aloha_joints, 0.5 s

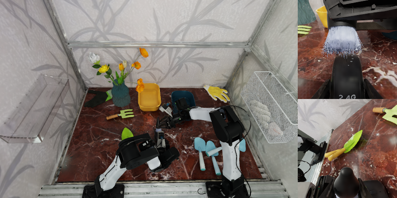R joints 27 123 75 -14 -70 -20, 335 15 99, -23 93 -30, 78 -1 -62, 35. L joints -67 124 44 37 -62 -39, 287 14 22, 95 4 -31, 4 -100 0, 51. Camera -155 98 900, 66 -3 -75, -2 -100 1
[-1.166, 2.158, 0.762, 0.653, -1.091, -0.679, 0.56, 0.470, 2.140, 1.309, -0.241, -1.227, -0.344, 0.38]

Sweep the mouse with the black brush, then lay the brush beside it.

[-1.164, 2.161, 0.761, 0.645, -1.079, -0.670, 0.11, 0.471, 2.161, 1.292, -0.245, -1.245, -0.323, 0.00]
